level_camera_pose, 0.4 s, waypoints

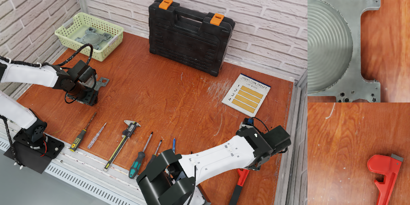R 273 760 351, 10 91 41, 97 0 -25, 55. L -283 865 668, 14 92 36, 93 0 -37, 65. Camera 882, 0 80 60, 100 0 0
R568690338510591541597500475055 L429716417514592536593500463065

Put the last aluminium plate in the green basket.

R568690338510591541597500475056 L429716417514592537593500463025
